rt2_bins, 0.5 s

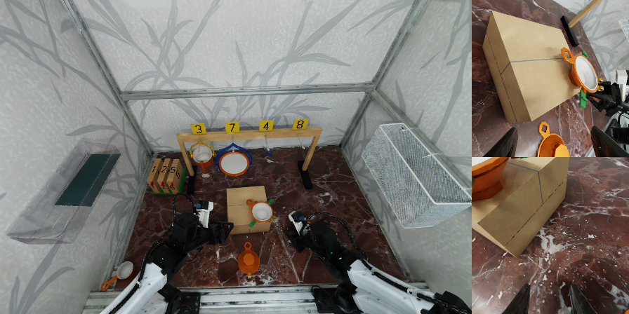R 239 -154 59, 66 48 -58, 56 -83 -4, 37. L 226 112 149, 52 -69 -50, -31 -70 64, 73. Camera -54 50 869, 65 1 -76, -2 -100 -3

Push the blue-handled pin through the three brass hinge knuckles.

0 173 109 122 129 126 121 153 107 120 120 158 126 107 48
